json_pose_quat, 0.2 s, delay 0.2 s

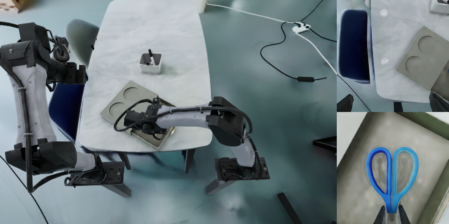R 203 62 56, 46 -7 -89, -11 -99 2, 14. L 279 351 307, 46 -2 -89, -2 -100 1, 92. Camera -175 28 853, 49 -3 -87, -3 -100 1
{"right": {"position": [0.203, 0.062, 0.056], "rotation": [0.024, 0.970, -0.049, 0.238], "gripper": 0.014}, "left": {"position": [0.279, 0.351, 0.307], "rotation": [0.009, 0.971, -0.010, 0.237], "gripper": 0.092}}

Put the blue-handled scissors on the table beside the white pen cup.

{"right": {"position": [0.210, 0.072, 0.080], "rotation": [-0.001, 0.963, -0.059, 0.263], "gripper": 0.000}}
